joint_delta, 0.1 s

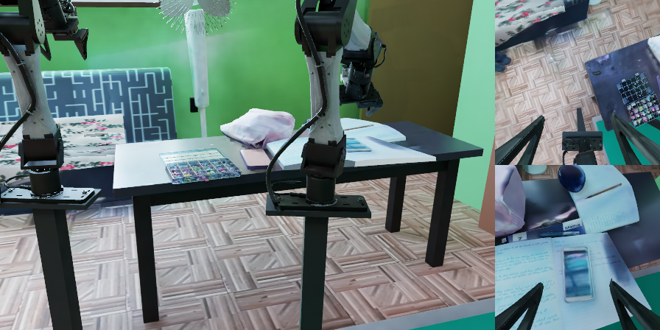R joints -26 78 55 -32 -15 -30, 333 -419 133, 61 0 -79, 14 -99 10, 92. L joints 13 78 98 -85 7 11, 273 355 296, 45 -2 -89, 1 -100 3, 92. Camera -906 -213 393, 95 7 -32, 7 -100 0

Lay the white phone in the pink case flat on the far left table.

R486539474550471471500
